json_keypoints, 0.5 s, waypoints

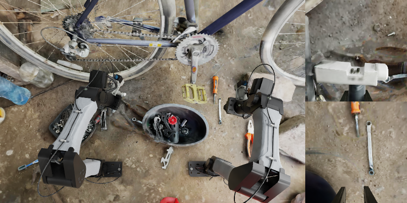R 265 -330 146, 24 12 -96, -18 -97 -17, 24. L 311 179 114, 21 -28 -94, -42 -89 17, 18. Camera 50 19 910, 31 -1 -95, -1 -100 1
{"right": {"points": [236.3, -344.3, 262.0, 269.2, -308.2, 150.1, 261.0, -351.2, 142.6]}, "left": {"points": [285.3, 212.2, 226.3, 302.8, 162.0, 117.0, 319.0, 196.1, 110.6]}}

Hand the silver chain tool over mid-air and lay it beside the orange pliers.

{"right": {"points": [191.6, -314.1, 274.9, 233.8, -257.8, 175.1, 224.5, -298.7, 158.3]}, "left": {"points": [266.3, 206.8, 235.9, 293.2, 145.0, 136.0, 300.4, 162.4, 129.2]}}
